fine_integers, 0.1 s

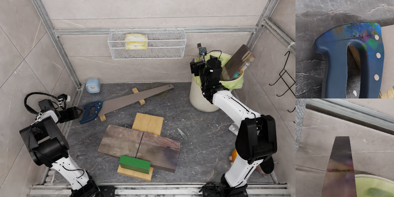R 557 -239 364, 100 -9 -2, -8 -95 31, 80. L 407 459 111, 68 -29 -67, 0 -92 40, 44. Camera -134 34 876, 64 1 -77, 0 -100 -2
55713,-23884,36445,20544,2334,19813,8044,40678,45918,11069,25613,2105,10075,4448

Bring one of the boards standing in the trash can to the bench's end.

56060,-23783,36110,20688,2306,19752,7972,40667,45902,11069,25608,2101,10076,4438
